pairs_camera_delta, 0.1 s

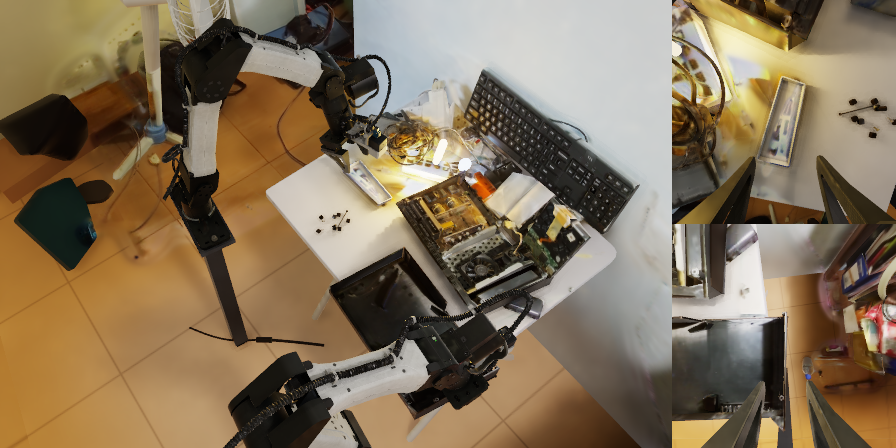R 223 270 1070, 38 34 86, 49 71 -50, 43. L 44 -147 1391, 32 72 62, -65 64 -41, 63. Camera 1129, -1 -57 -82

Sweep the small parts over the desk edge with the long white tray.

R: position x=+5 y=+2 z=+9 rotation rx=+0.9 ry=+2.1 rz=-0.3 grip=-7 | L: position x=+17 y=+11 z=+0 rotation rx=-0.5 ry=+5.9 rz=+4.4 grip=-8
